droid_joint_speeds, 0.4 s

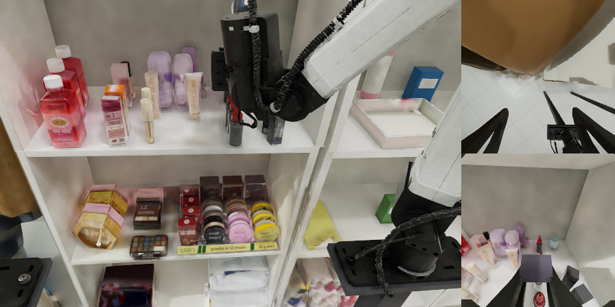R joints 55 89 36 40 55 9, 331 -83 192, 99 -2 -12, -1 -100 3, 27. L joints 41 90 110 -89 18 36, 270 480 305, 46 -1 -89, 3 -100 3, 94. Camera -257 2 420, 79 -12 -61, -10 -99 5

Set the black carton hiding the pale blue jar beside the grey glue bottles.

[0.12, 0.19, 0.27, -0.58, -0.07, 0.37, 0.77, 0.00, 0.00, 0.00, 0.00, 0.00, 0.00, 0.00]
